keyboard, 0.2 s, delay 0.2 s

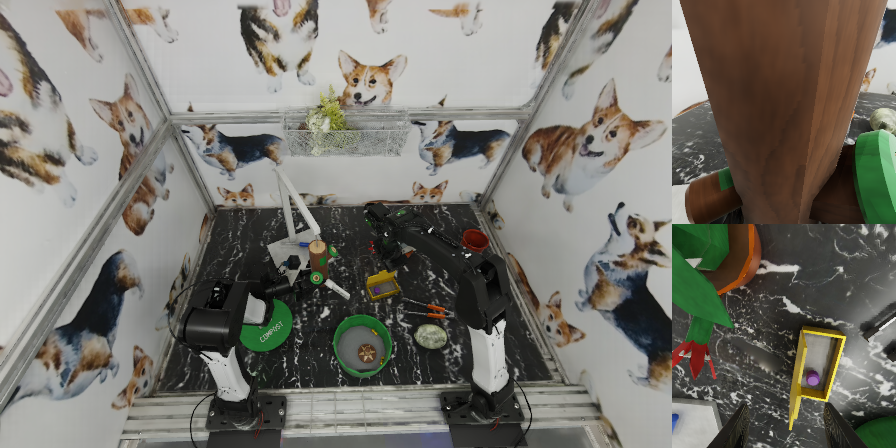R 158 770 513, 5 98 18, 44 15 -89, 51. L -59 759 464, 92 7 38, 38 0 -93, 50. Camera 893, -1 75 66, 100 1 0

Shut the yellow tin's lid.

R> a5 w3 q1 l1 L> x11
